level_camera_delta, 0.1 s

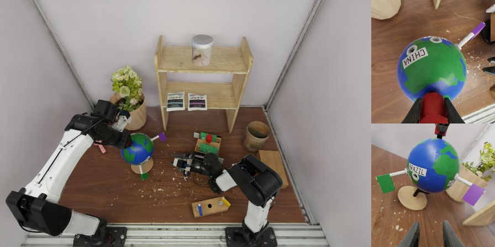R -59 758 414, -93 10 35, 25 -50 83, 28. L -247 647 432, 24 91 33, 94 -14 -30, 30. Camera 883, 0 77 64, 100 0 0

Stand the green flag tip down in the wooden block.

R491496506516502497501 L502499498496483494484
